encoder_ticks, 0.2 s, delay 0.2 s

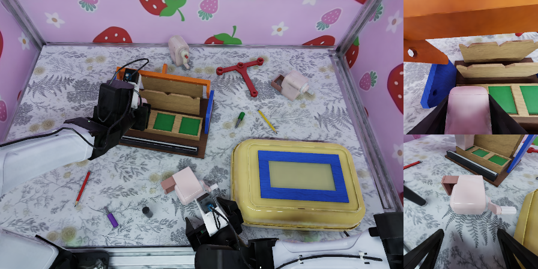R joints 88 86 22 10 44 43, 124 -30 39, 71 41 -58, 51 -86 1, 90. L joints -25 94 49 4 -14 -4, 409 163 98, 76 -8 -65, -19 -98 -9, 56. Camera 0 -3 696, 47 -3 -88, -2 -100 3
3053,3026,2297,2163,2548,2532,90,1762,3122,2601,2097,1884,1999,56

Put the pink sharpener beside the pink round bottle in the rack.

3053,3026,2297,2163,2548,2532,90,1767,3125,2611,2120,1880,2010,15
